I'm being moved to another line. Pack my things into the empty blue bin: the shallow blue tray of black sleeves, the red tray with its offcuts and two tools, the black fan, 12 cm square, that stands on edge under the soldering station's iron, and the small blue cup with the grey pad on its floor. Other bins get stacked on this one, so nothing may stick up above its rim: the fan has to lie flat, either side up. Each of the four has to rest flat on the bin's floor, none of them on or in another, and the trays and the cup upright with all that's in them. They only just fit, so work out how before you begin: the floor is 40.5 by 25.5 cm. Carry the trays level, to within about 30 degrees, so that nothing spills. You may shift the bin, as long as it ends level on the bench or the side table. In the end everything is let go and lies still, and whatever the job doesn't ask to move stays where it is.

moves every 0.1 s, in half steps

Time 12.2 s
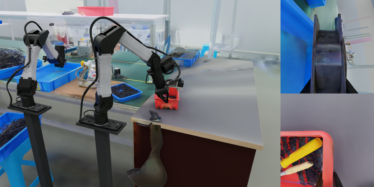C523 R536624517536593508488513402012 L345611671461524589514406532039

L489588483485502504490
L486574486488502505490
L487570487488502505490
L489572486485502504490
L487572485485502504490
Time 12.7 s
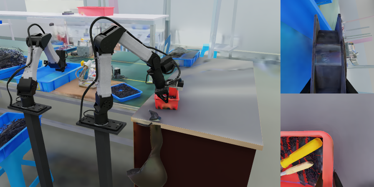C523 R536624517536593508488513402012 L345618672461524589514406532039

L488562489485504504490
L488544495488504505490
L488530495490504503490
L488524495493502504490
L489520493493502504540
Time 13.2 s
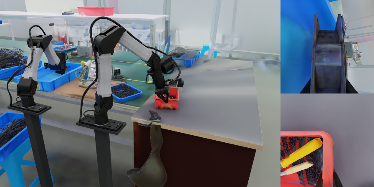C523 R536624517536593508488513402012 L345622672462526589514407533042

L489520493493502504540
L489522493491502505540
L488528492488502505516
L490526490490502503509
L492526491490502503500
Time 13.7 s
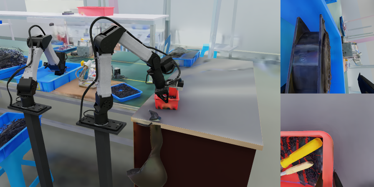C523 R536624517536593508488513402012 L344622672461525589515407533091

L498524491491502502500
L501522492493502501500
L502520493
L501518492
L502516493
L501516492
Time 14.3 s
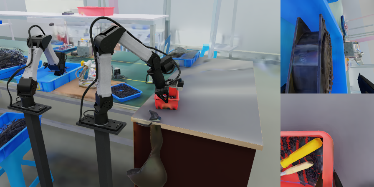C523 R536624517536593508488513402012 L343623672462527589516408535091

L501514494
L501512494
L500508497
L500506497
hold
